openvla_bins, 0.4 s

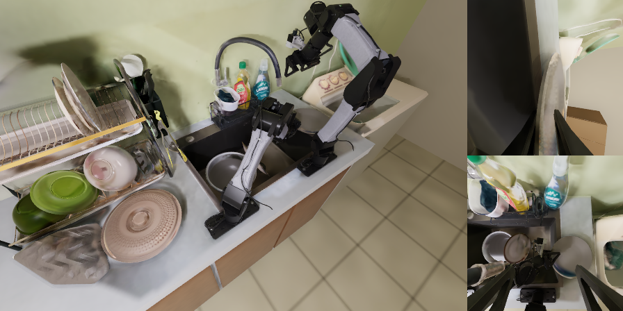R 262 -362 817, -26 30 92, 84 -40 37, 92. L 336 -169 1028, 60 -30 74, 35 -73 -58, 27. Camera 885, 0 -66 -75

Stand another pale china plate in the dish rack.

128 128 128 128 128 128 255 128 126 127 129 128 127 0
